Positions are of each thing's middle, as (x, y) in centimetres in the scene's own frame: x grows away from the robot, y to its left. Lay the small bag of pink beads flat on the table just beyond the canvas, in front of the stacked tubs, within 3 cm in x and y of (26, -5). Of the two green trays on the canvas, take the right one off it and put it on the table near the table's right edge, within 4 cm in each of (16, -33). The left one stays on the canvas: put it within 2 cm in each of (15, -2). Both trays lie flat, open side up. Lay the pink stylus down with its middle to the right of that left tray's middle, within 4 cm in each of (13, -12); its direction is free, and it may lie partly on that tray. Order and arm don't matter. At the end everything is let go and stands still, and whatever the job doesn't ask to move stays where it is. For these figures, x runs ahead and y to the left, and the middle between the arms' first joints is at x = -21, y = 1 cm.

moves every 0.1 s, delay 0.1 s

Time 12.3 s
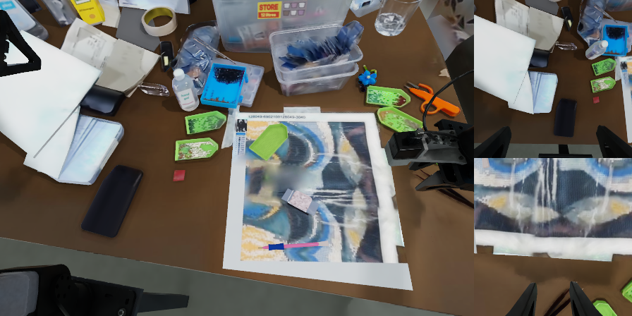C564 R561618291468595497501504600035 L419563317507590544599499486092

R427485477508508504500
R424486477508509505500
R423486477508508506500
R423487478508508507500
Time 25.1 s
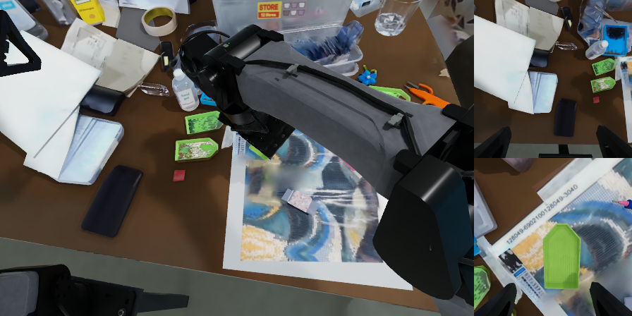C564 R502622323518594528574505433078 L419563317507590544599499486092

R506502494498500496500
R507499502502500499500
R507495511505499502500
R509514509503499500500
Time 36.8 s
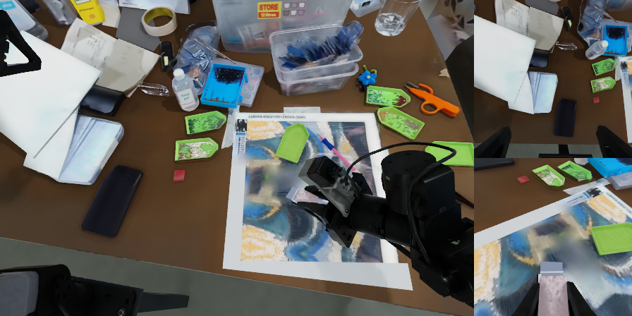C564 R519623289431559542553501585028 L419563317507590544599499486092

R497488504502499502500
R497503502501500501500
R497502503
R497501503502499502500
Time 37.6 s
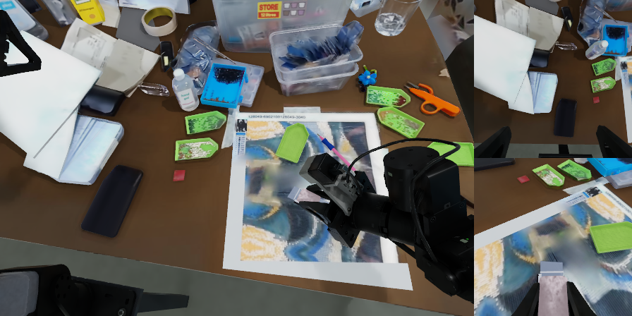C564 R520622289432561541553502585028 L419563317507590544599499486092

R495492505504499503500
R495492505504499503500
R494492505504499503500
R494492505504499503500
R494492505504499504500
R494492505504499504500
R494491505504499504500
R494491505504499504500
R494491505505499504500
R493489509504495504500
R493486513503491505500
R498485534505489504500
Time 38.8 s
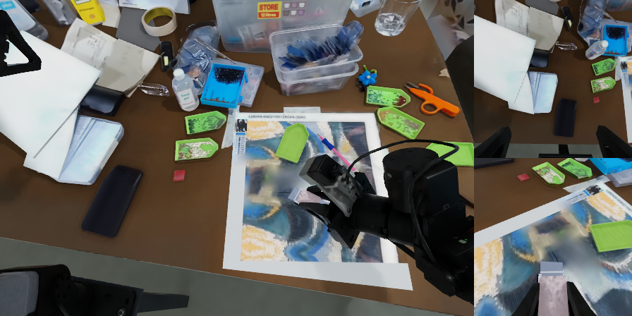C564 R520624289432561541553502585028 L419563317507590544599499486092

R503481552508488503500
R509482568511488502500
R512484572512486500500
R513486574512487500500
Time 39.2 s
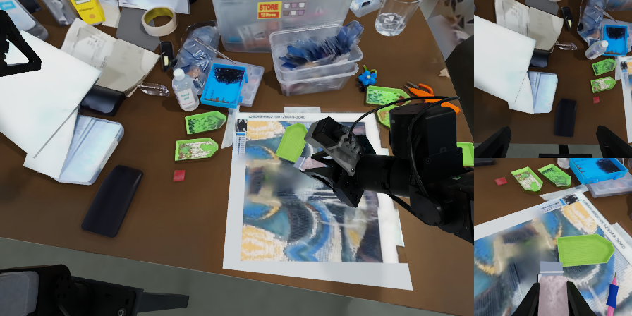C564 R526622311432561541548495587028 L419563317507590544599499486092

R513486574512487500500
R509491565511489502500
R506496557509491503500
R500504544509494502500
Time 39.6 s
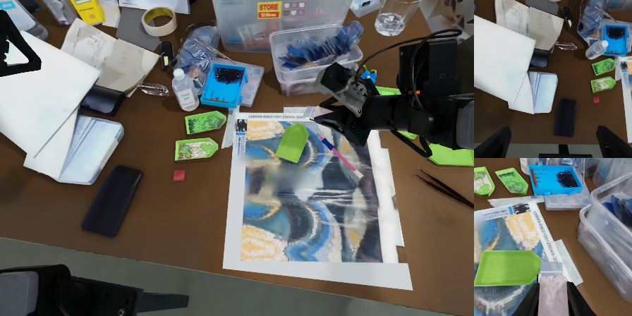C564 R531620333432559544544484589028 L419563317507590544599499486092

R497508538510496501500
R495508527508497502500
R495504524508498503500
R495500522508498503500
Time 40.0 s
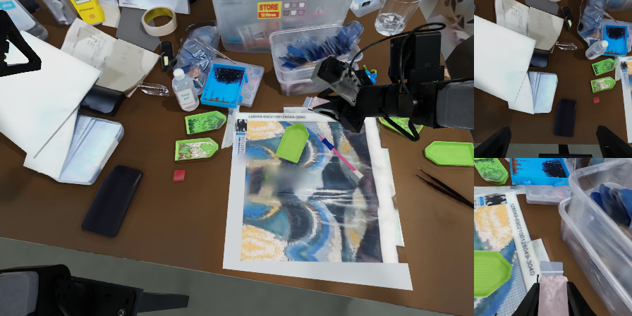C564 R532628342433560544542482589028 L419563317507590544599499486092

R495498522508498503500
R496506515506498503500
R497514507503498503500
R497507504503498503514
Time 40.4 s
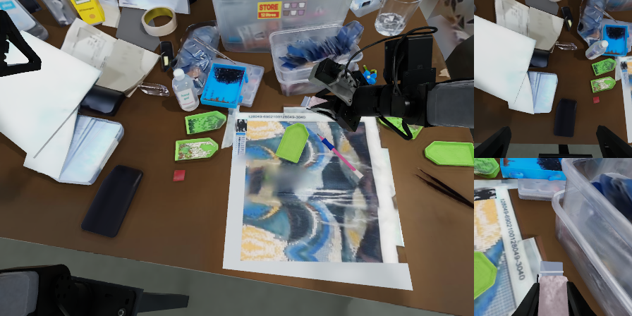C564 R532630345432559544542481589028 L419563317507590544599499486092

R497498504503498503512
R497497502502498502508
R497497503502498502500
R497497503502498502500
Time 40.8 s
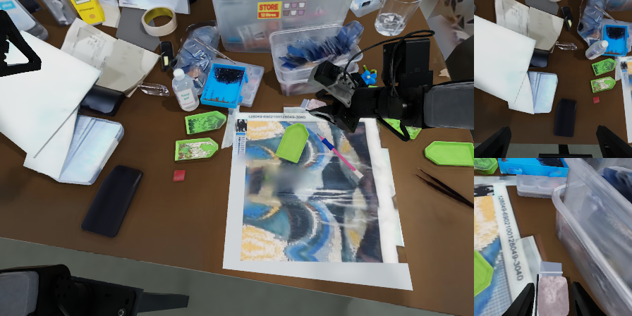C564 R532631345432559544542481589040 L419563317507590544599499486092

R497497503502498502500
R497497502502498502500
R497497502502498502500
R497498503502498502500
R497498502502498502500
R497497502502498502500
R497498502502498502500
R497498503502498503500
R497497502502499503500
R497497502502499502500
R500487492499497504500
R504477482495496505500
R518467468488501501500
R532456458483506497500
R535437451479513494500
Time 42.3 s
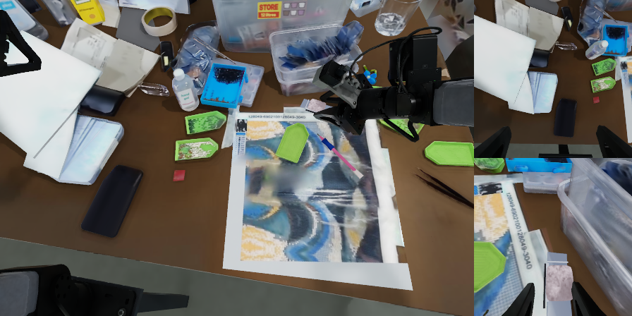C564 R535628341433562541542487590040 L419563317507590544599499486092

R534430448476517491500
R525437452478516493540
R519445459483513495540
R514462470489509498533
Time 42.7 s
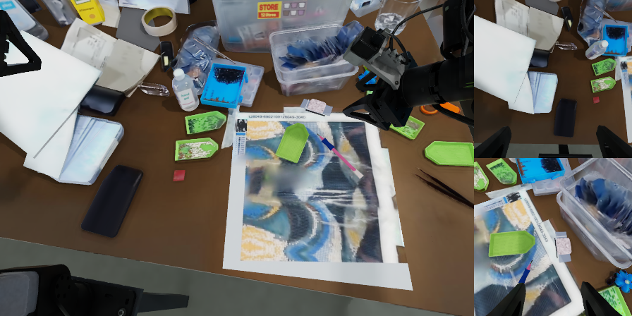C564 R544606329444573539552495585069 L419563317507590544599499486092

R511473479493506500513
R506491492496504501507
R502502501499503501500
R500501504
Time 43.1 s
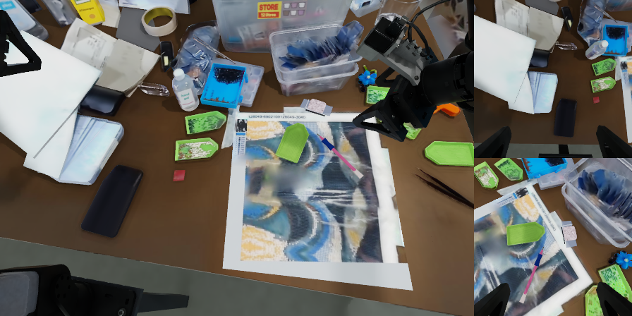C564 R546602323447577535555500583091 L419563317507590544599499486092

R500500504
R499500504
R499500504
R499500503
R499500503
R499500503
R499499504
R499499503
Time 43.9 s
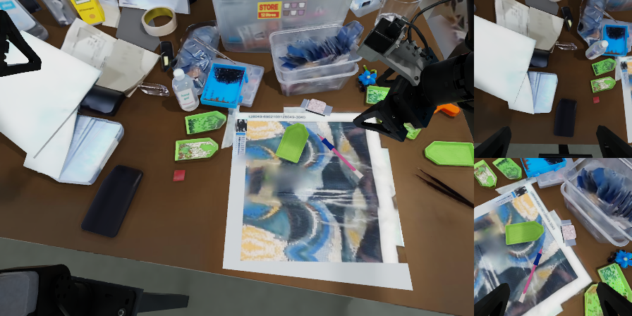C564 R547602324448578535556499583091 L419563317507590544599499486092

R499499503
R499500502
R499499502
R499499502
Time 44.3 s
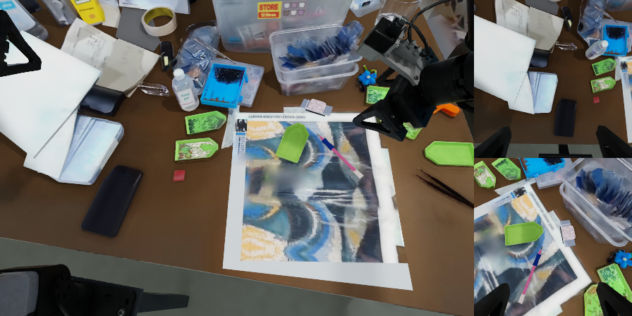C564 R547602324448578536556499583091 L419563317507590544599499486092

R499499502
R499499502
R499499502
R499499502
R499499502
R499499502
R499498502
R499498501
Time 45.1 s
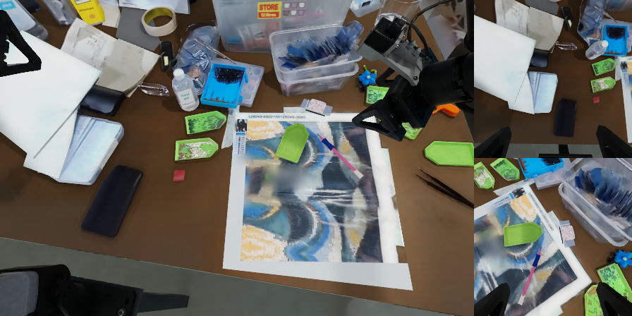C564 R547602324448577536557500582091 L419563317507590544599499486092

R499498501
hold
hold
hold
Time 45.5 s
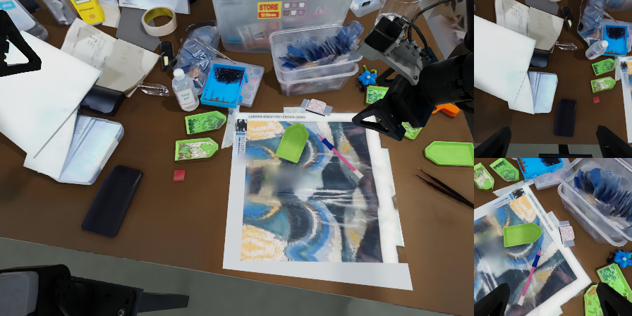C564 R547602324448577537557500582091 L419563317507590544599499486092

done
